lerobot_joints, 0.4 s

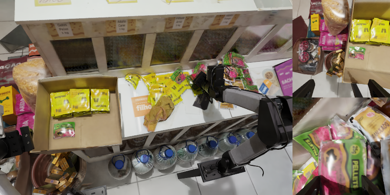R joints 0 99 50 4 15 41, 431 -351 60, 67 -25 -70, -61 -71 -34, 66. L joints 42 64 75 -71 21 33, 222 433 258, 57 5 -82, 6 -100 -2, 90. Camera 19 134 815, 42 -19 -89, -21 -97 11
{"right_j1.pos": -0.4, "right_j2.pos": 98.6, "right_j3.pos": 49.7, "right_j4.pos": 3.9, "right_j5.pos": 14.7, "right_j6.pos": 41.3, "right_grip.pos": 72, "left_j1.pos": 41.9, "left_j2.pos": 63.6, "left_j3.pos": 74.8, "left_j4.pos": -71.4, "left_j5.pos": 21.1, "left_j6.pos": 33.5, "left_grip.pos": 97}

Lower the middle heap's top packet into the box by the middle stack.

{"right_j1.pos": 1.2, "right_j2.pos": 92.6, "right_j3.pos": 49.6, "right_j4.pos": 0.5, "right_j5.pos": 18.2, "right_j6.pos": 42.0, "right_grip.pos": 67, "left_j1.pos": 41.7, "left_j2.pos": 64.3, "left_j3.pos": 75.4, "left_j4.pos": -73.0, "left_j5.pos": 21.6, "left_j6.pos": 33.6, "left_grip.pos": 98}
